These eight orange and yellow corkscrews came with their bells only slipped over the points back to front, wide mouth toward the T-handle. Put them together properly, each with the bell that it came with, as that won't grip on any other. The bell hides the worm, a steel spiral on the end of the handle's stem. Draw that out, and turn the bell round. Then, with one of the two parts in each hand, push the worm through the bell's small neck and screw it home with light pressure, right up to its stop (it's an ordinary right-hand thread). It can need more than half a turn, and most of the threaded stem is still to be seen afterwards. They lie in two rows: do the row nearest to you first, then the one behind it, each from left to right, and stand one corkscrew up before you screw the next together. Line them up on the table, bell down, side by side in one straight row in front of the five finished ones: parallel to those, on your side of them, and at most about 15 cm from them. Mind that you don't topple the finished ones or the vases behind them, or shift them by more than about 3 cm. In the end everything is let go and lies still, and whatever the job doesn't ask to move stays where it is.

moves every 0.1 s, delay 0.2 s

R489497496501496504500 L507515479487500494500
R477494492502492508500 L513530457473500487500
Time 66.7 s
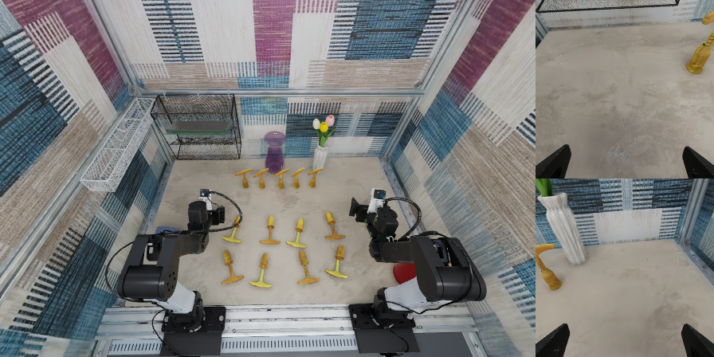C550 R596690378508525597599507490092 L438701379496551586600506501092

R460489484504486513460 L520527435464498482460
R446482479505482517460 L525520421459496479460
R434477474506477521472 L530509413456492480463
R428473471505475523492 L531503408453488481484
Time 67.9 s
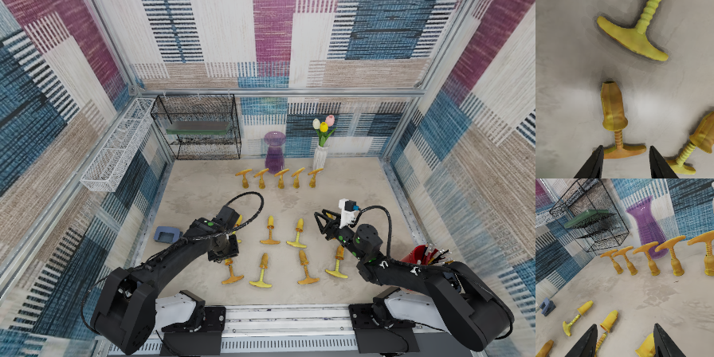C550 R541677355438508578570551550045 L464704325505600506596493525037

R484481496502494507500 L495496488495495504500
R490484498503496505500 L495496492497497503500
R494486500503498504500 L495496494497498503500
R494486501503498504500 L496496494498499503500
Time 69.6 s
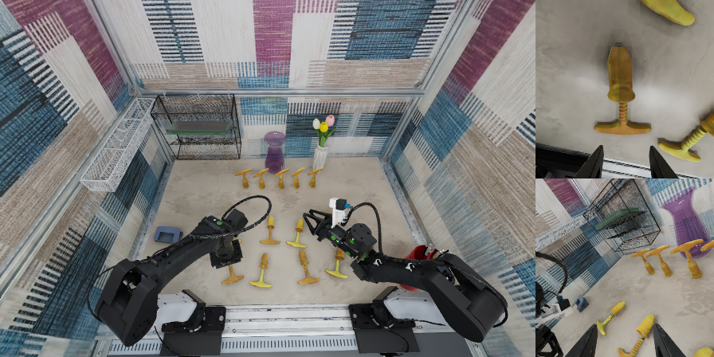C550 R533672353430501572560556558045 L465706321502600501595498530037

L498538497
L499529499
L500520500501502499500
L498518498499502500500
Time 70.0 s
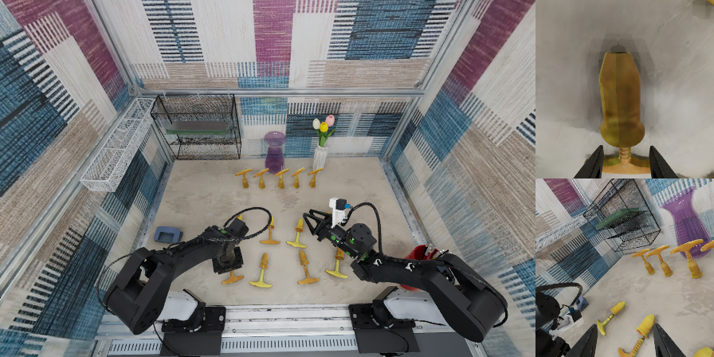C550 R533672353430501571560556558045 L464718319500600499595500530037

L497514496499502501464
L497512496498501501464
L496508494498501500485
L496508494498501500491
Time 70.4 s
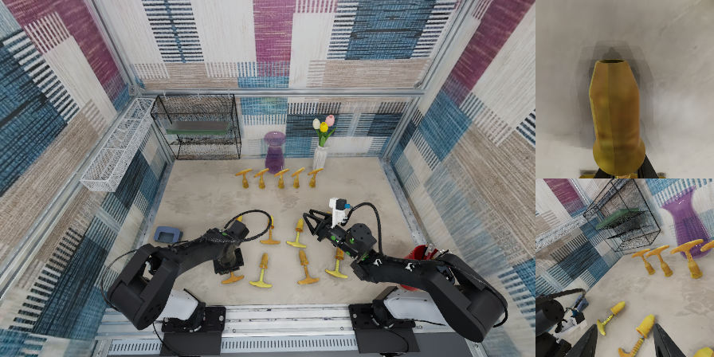C550 R533672353430501572560556558045 L464720320500600500596500529010

L496508494498501501491
L496508494498501500491
L496508494
L496508494
L496508494
L496508494
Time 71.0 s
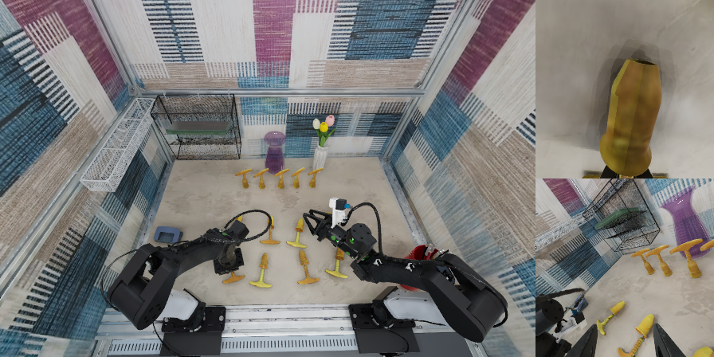C550 R533672353430502572560556557045 L464720320501600500596499529010

L496508494
L496508493497501501491
L496505485496499502491
L497503477495496503491
L501498469496496503491
L504493462496496503491
L502486461495498504491
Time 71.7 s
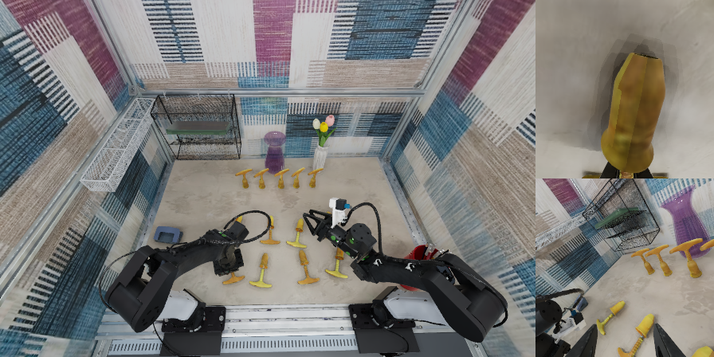C550 R533672353430502572560556557045 L464720317500600500595500530010

L498482462495499505491
L499473476496498504491
L503463491500496501491
L517455517507492494491
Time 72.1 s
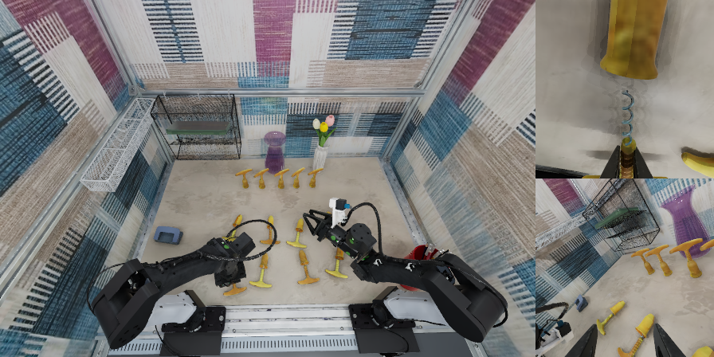C550 R533672353430502572560556557045 L466715308499600498596501527010

L527455532512490489491
L533462544514487486491
L536467551515484483491
L541468561517481479491
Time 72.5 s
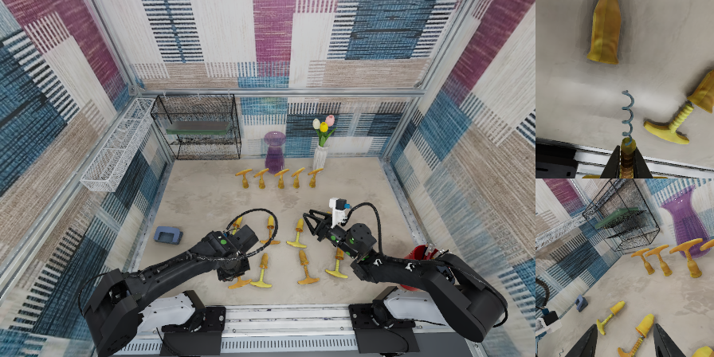C550 R533672353430502572560556557045 L474700315509599509593488534010

L547465570520479476491
L552459577522479472491
L555455582524478470491
L554453582524479469491
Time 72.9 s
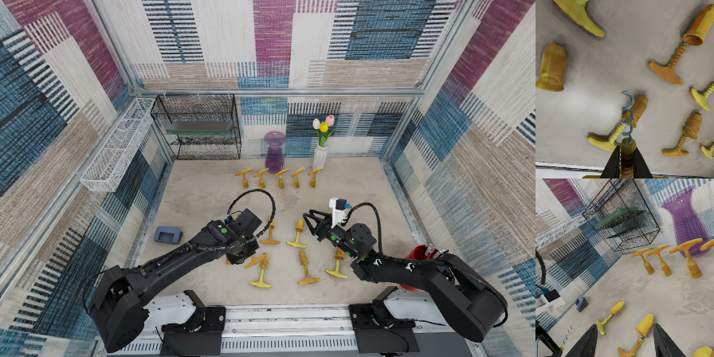C550 R533672353430502572560556557045 L486692332525593527581465547010

L554451581523480468491
L550453575521482469491
L548454570520484470491
L546459555518488474491
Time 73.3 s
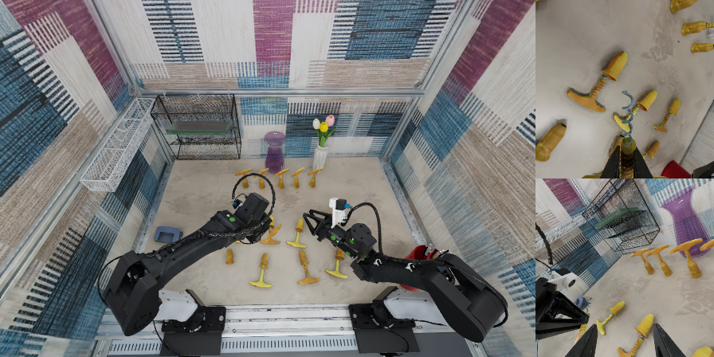C550 R533672353430502572560556557045 L500683353539578549559438552010

L546463544515492477491
L542471526512497483491
L539476513509501487491
L530481504507502490491
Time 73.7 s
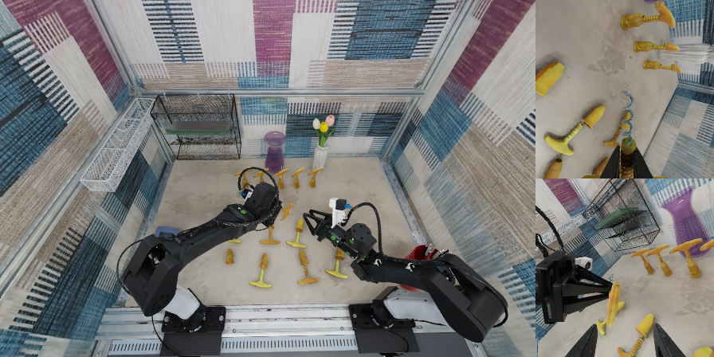C550 R533672353430502572560556557045 L510678365545566560543425550010

L523484503506502492491
L516485505505501494491
L513487506504501495491
L511488506504501495491
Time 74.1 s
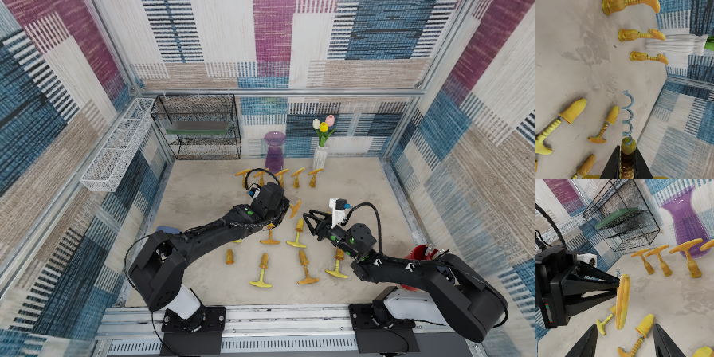C550 R533672353430502572560556557045 L517675365550561561539421547010

L511489506504501495491
L511489505504501496491
L511489505504501496491
L509490504503500496491
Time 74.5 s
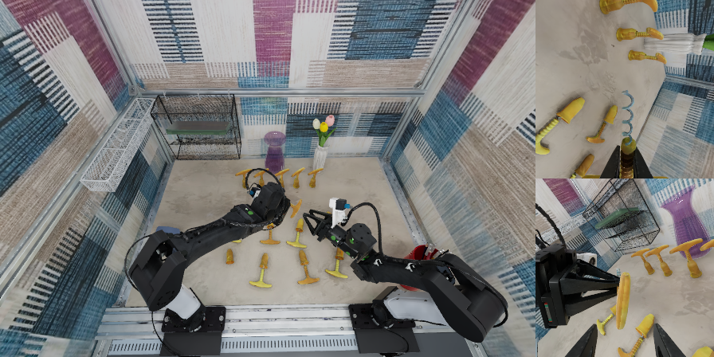C550 R533672353430502572560556557045 L517675365551560562538420546010

L506492503503500497491
L503495502
L501498501
hold
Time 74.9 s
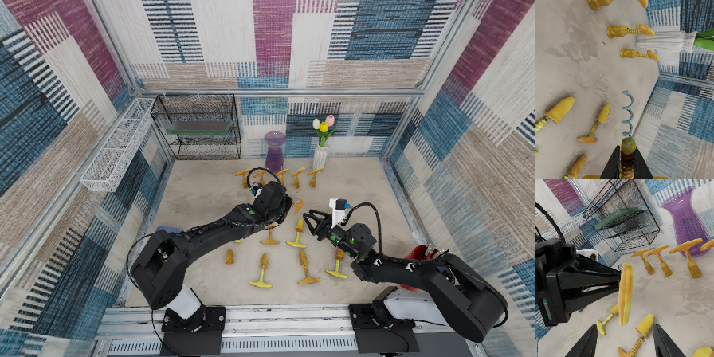C550 R533672353430502572560556557045 L519672366553557563536418544010

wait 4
L505501495499502500491
L510501490499504500491
L517501483499506500491
L521500478499508500491
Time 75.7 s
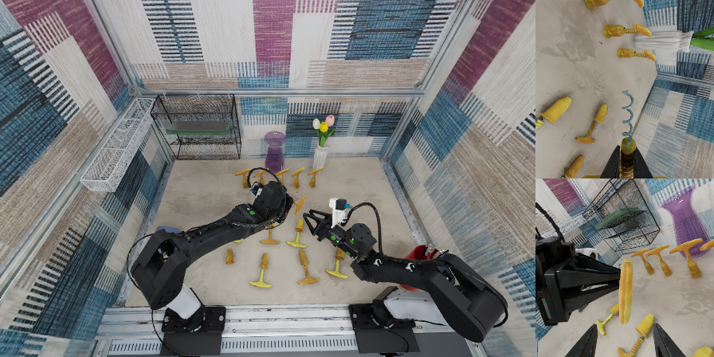C550 R533672353430502572560556557045 L521672365554556563536417543010

L520500479499507500491
L516500482499506500491
R500500500500500500460 L509501489499504500491
R500500500500500500460 L503502495
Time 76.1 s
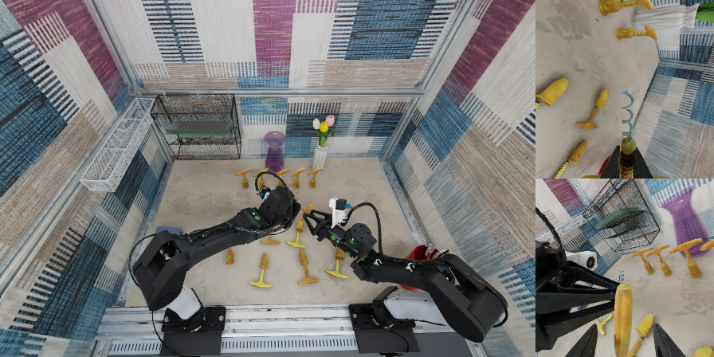C550 R533672353430502572560556557045 L527672359559556559539417540010

R500500500500500500478 L500502498
R502502502500501499489 L500501498
R502502502500501500489 L500502498
R502502501500501500489 L499502498
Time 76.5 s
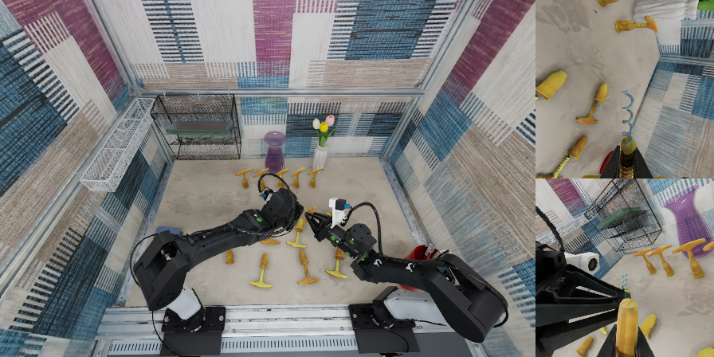C550 R532671353429501571559556558012 L528672358559556558539417540010

R501502501 L500501498499501500527
R501502500 L499501498499501500527
R501502500 L499501499499500501521
hold
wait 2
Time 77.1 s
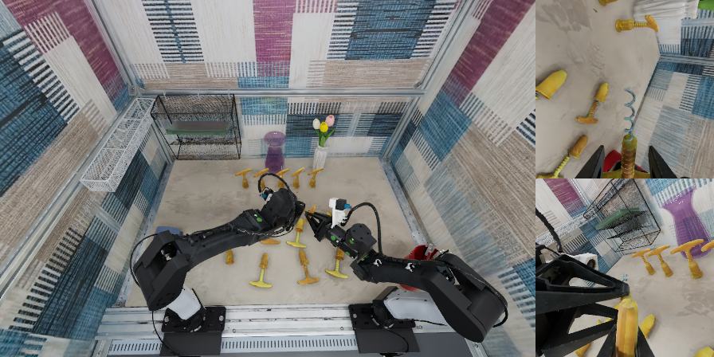C550 R533672353430501572560556557012 L528672357559556558540417540036

L485496488500500504500
R500502499 L470492477499500507500
R500502499 L457498472500500513500
L450509472501500519500
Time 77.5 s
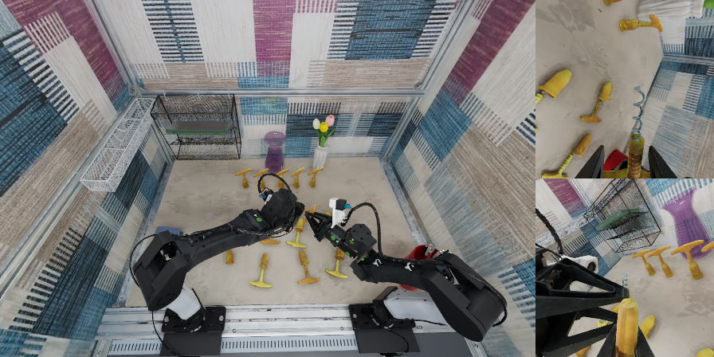C550 R533672353430501572560556558012 L526672355558559556542419541036

R499500499508499491490 L444532474500501528519
R499500499516499483490 L437549473498502535519
R499500499529500471490 L428555470498503540510
R499500499538500462490 L422553468498505542500
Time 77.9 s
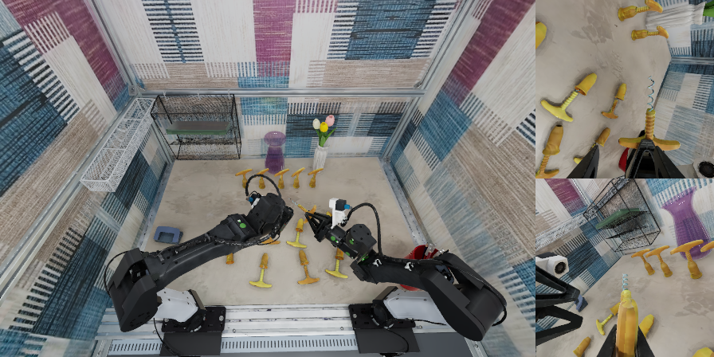C550 R533672353430501572562550560012 L512673347548567556555427540054

R498500498548500452490 L418550469497506542500
R498500498556501445490 L416550469496508543500
R497500498561501439490 L419550470495509542500
R497500497564500437490 L420548471494509541500
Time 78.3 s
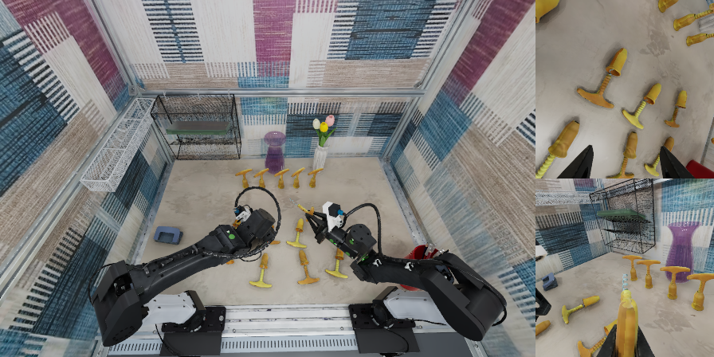C550 R533671353430501571571496570012 L492687338525582552579452537054

R497500497566500435490 L428543474494509536500
R497500496566500435490 L435538477494509532500
R496500496566500435490 L447530482494506526500
R496500496565501436490 L457524485495505521500
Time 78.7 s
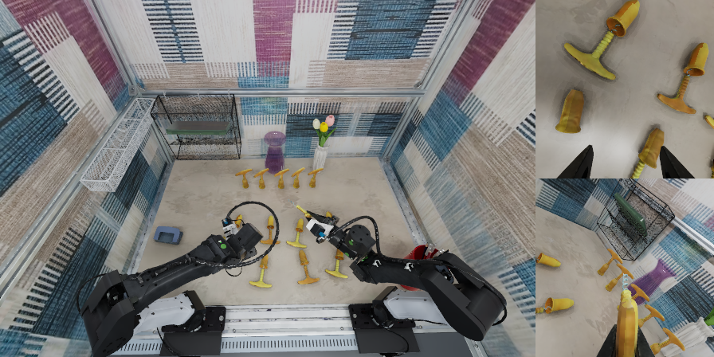C550 R531671352429501571543422544012 L472700330501589545593482532054

R497500497557501445490 L470514490497503515500
R498500497549501453490 L478509493499502511500
R499500498535500466490 L483505496500501508500
R498499498524500476490 L484504497500500507500
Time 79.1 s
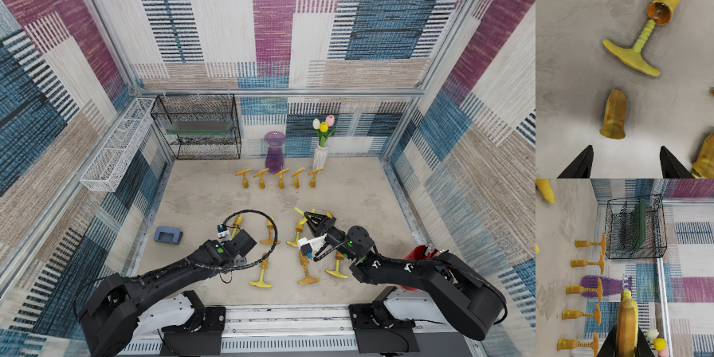C550 R530672350429501570491401492012 L465705327492591542596495528054

R498499498514500486490 L485505496500500507500
R498499498508500492490 L485505496500500507500
R499499498505500495490 L488504497499500506500
R499499499503500497490 L492502498499500504500
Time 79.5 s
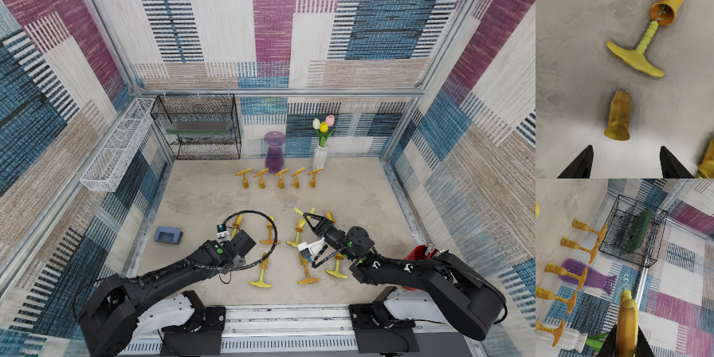C550 R529672350429502570473407475012 L463706327490590542596498528054

L496501499
hold
hold
hold
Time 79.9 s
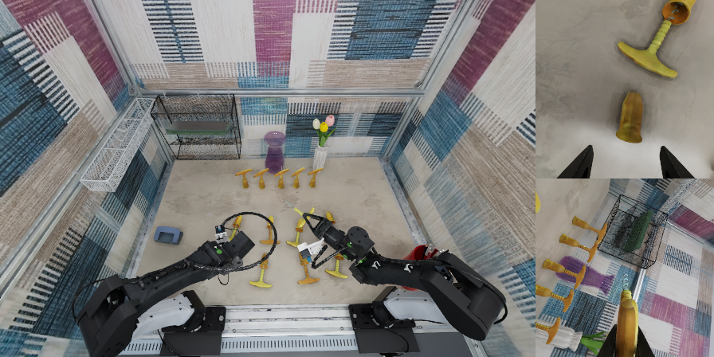C550 R529672350429502570470409472012 L461706327487590542596501528054

hold
hold
hold
hold
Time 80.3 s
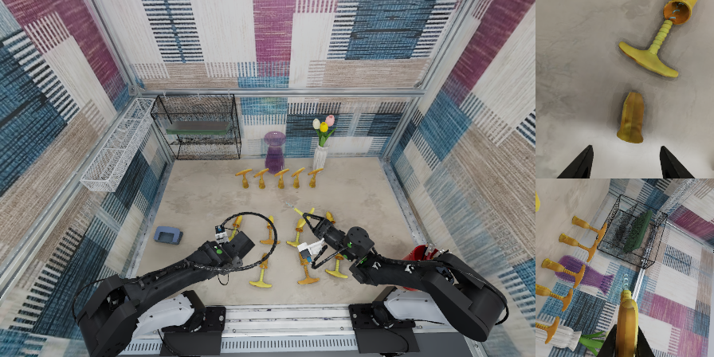C550 R529672350429502570470409472012 L461706327487590542596501528054

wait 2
L507513514503509497500
L513525528505518496500
L510530526503516496500
L510524521503512496500
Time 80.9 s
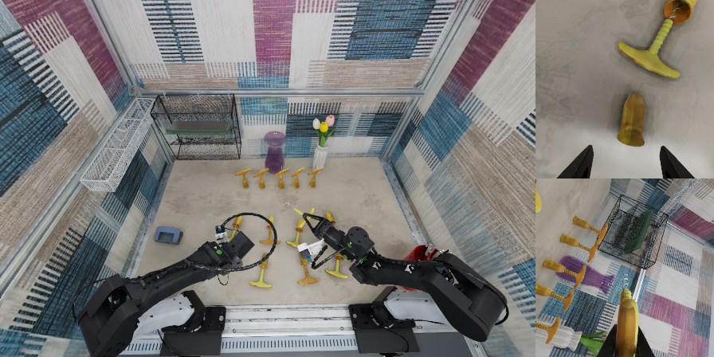C550 R529672350429502570470409472012 L459711328487590542597503524054

L512513517504508495500
L511510514503505495500
L509507511502503496500
L507506507501502496500
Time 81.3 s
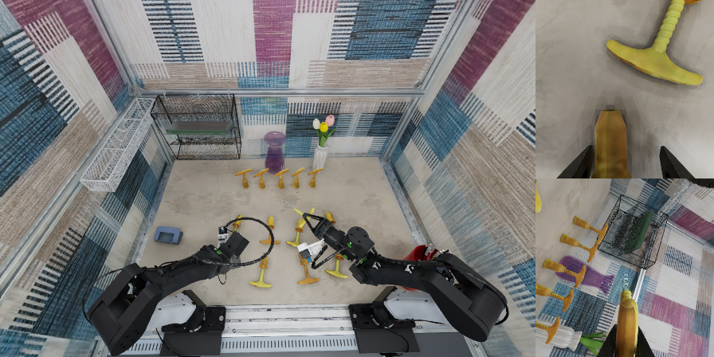C550 R529672350429502570470409472012 L459719331490590542599504516054

L505505504501501497460
L504505500499501497460
L503505498498501498465
L502505497498501499472
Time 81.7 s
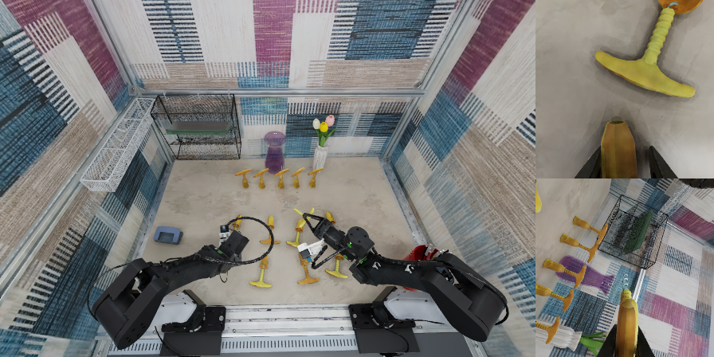C550 R529672350429502570470409472012 L460719334492589545599501516030

L502505497498501499472
L502505497498501498472
L502505497
L501505496
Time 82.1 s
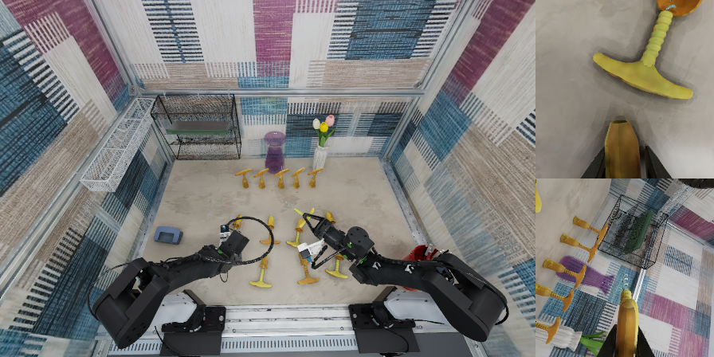C550 R529672350429502570470409472012 L460719334492589545599501516030

L501505496
L501505496
L498496488493504502490
L494487480489506505490
L505467491491515502490
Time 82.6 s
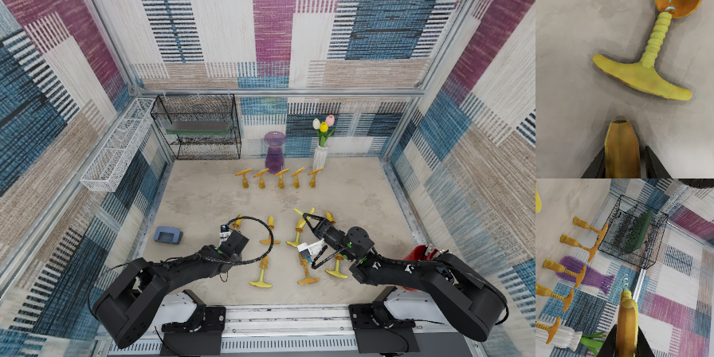C550 R529672350429502570470409472012 L460719334492589545599501515030

L519449509497521497490
L529449522501531494490
L531461522500538495490
L531472520501547497490
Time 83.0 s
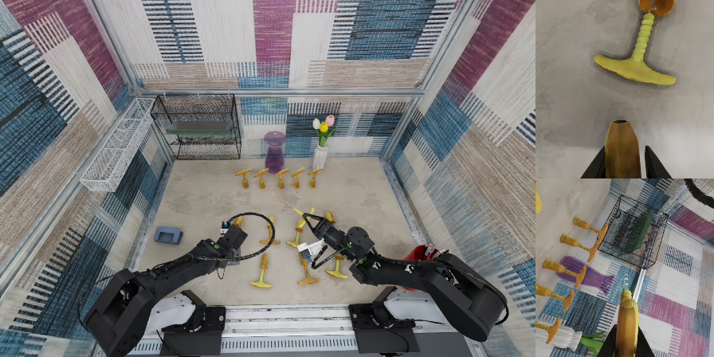C550 R529672350429502570470409472012 L463708335498591541600502500030

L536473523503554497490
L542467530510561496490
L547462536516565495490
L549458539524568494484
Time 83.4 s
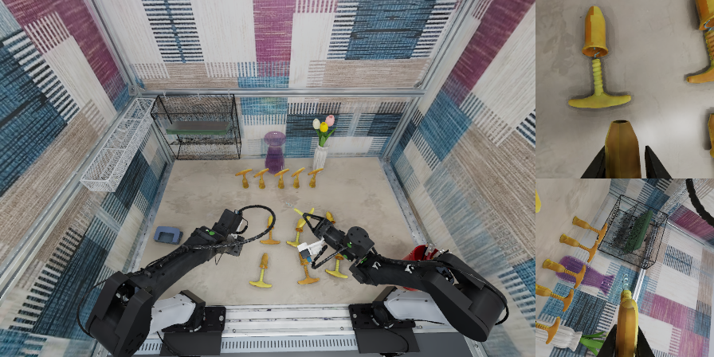C550 R529672350429502570470409472012 L469702341516592536590501457017

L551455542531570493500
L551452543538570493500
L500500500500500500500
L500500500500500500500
